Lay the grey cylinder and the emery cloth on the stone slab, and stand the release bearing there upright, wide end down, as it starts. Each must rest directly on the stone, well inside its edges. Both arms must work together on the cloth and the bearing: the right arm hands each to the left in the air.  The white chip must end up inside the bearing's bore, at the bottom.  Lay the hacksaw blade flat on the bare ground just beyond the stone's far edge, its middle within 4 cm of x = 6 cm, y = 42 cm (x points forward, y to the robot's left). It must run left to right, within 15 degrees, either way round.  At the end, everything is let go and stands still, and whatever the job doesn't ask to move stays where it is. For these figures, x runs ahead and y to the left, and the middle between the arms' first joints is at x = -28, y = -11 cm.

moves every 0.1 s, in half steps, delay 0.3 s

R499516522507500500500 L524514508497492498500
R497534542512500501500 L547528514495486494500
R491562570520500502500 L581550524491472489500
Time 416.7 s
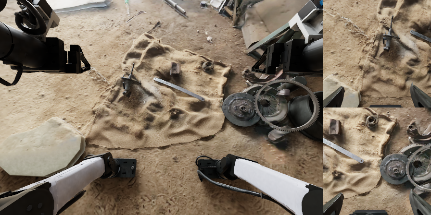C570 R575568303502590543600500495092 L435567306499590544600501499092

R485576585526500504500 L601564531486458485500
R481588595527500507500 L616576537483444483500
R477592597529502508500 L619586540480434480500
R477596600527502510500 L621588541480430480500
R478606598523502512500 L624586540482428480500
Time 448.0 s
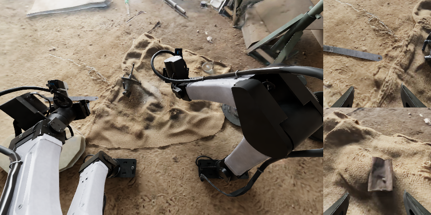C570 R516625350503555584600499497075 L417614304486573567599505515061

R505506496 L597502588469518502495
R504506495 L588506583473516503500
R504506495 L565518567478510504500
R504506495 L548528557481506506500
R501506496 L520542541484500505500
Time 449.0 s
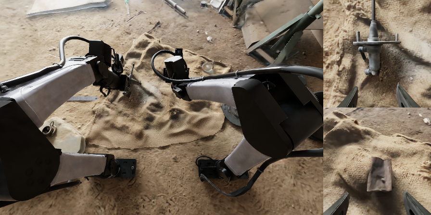C570 R516625350504555584600499496075 L451627327507594533599498484053

R501506496 L492494519504498508500
R501506496 L490494517504498508500
R500504497 L490494517503498510500
L490494517503498510500
L491494516504498508500
L491496516501498508500
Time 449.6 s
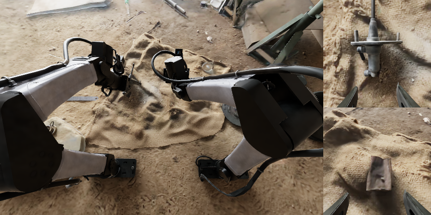C570 R516625350504555583600499496075 L452627328507594534599498485053

L491498513501498508500
L492498514501498508500
L491498513501498508500
L491500513501498508500
L491500513501498508500
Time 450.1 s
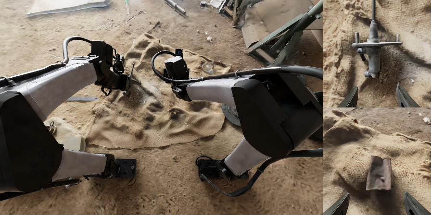C570 R516625350504555583600499496075 L452626328507594534599498485053

L491500513501498508500
L491500513501498508500
L491500513501498508500
L493498510503498507500
L495498506
L496498505
L498498503
L499498504
L499498504
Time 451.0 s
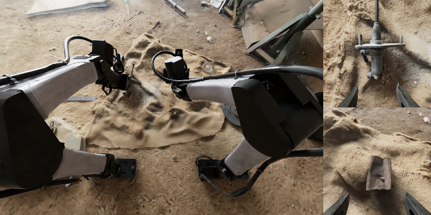C570 R516625350504555583600499496075 L451626329504594535599501485053

L499498504
hold
hold
hold
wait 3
R503516512 L501518506497500500500
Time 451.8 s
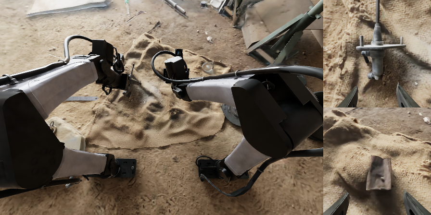C570 R516625350504555583600499496075 L450626330503594535599502486053

R507530525502498501500 L502536511494500501500
R506538529 L503554512492500501500
R507534532 L503560512490500500500
R499522529502494501500 L503550510493498500500
R493514530503492502500 L501538508
R491504533505494504500 L503528507497500500500
R490502535506494502500 L501528506
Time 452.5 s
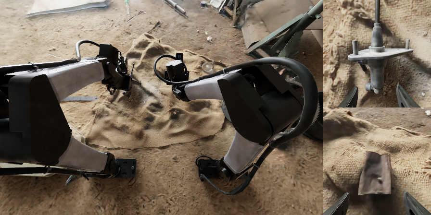C570 R518635352505557582600499495075 L451636333503595531599502486053

R489494532506494502500 L502530504496500499500
R491486526506494502500 L501530506
R491478523506494502500 L500520503
R489476522506496502500 L501510498
R490476520506496502500
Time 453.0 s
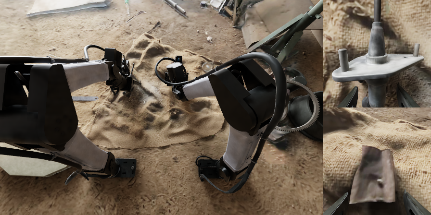C570 R519640355504557582600499496075 L451642335503595530599502486053

R492478519506496502500
R493480517506496502500
R493480517504496501500
R493480517504496501500
R492480519506496502500
R492480519506496502500
R493480517504496501500
R493480517506496502500
R493480517506496502500
R493480517504496501500
R493480517504496501500
R493480517504496501500
R493480517504496501500
R493480517506496502500
R493480517506496502500
R493480517504496501500
R493480517504496501500
R493480517504496501500
R493480517504496501500
R493480517504496501500
R492484514
R497490508
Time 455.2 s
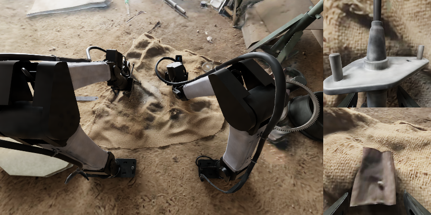C570 R518639355504556583600499496075 L451643335503596529599501486053

R498494503
R499496502
R499496502
R499496502
R499496502502500501490 L499498502500500500490
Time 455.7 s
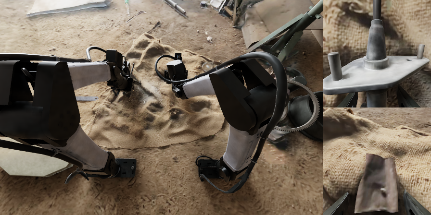C570 R517637357503555583600499497075 L451643335503596529599501486053

R499496502502500501490 L499498502500500500490
R499496502502500501481 L499498502500500500481
R500496503502500501481 L499498502500500500481
R500496503502500501481 L499498502500500500481
R496496502502498501481 L499498502500500500482
R496496502502498501481 L502498501500500500484
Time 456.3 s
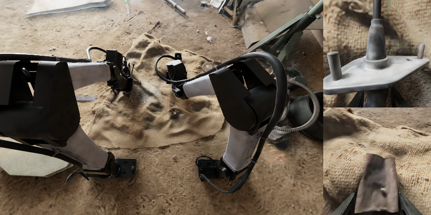C570 R518637357503555583600499497052 L451643335503596529599501486027

R496496502502498501490 L502498501500500500490
R496496502502498501490 L502498501500500500490
R497496500502498501490 L498474499500500500490
R497496500 L497450498
R497496500 L494408498
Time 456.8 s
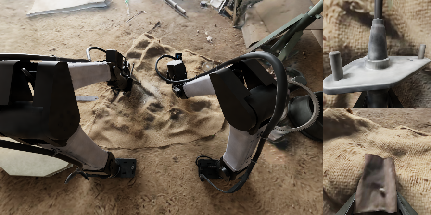C570 R518637357503555583600499497051 L451643335502596529599502487024

R497498500 L490368510510500500490
R497496500 L476340520520496500490
L467326525527490500490
R498476496 L428342497526474502490
R497452493 L400366472524458505490
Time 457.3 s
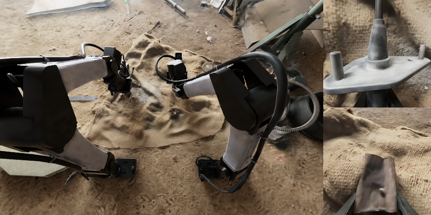C570 R518637357502555583600499498051 L451634328503598518599500487024

R497414488 L369398445523440506490
R494378488505500504490 L356420430521430508490
R476356482514496508490 L351442409514426508490
R460352473517490510490 L351456399509424509490
R423390439517476510490 L356460396507424507490
